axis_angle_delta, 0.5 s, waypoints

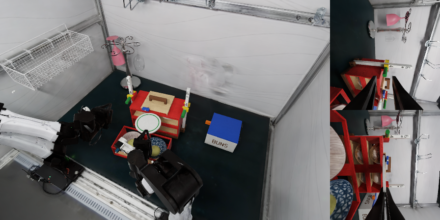R 244 -18 169, 93 36 0, -1 2 100, 5. L 279 201 193, 98 15 -13, 13 3 99, 34. Camera -134 -299 817, 61 30 -73, 44 -90 0

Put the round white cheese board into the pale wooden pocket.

right position: 1.2 0.1 0.2; rotation: 0.97 0.22 -0.11 0.2; gripper: 0.0
left position: 0.0 0.0 0.0; rotation: 0.19 0.46 -0.86 0.1; gripper: 3.4
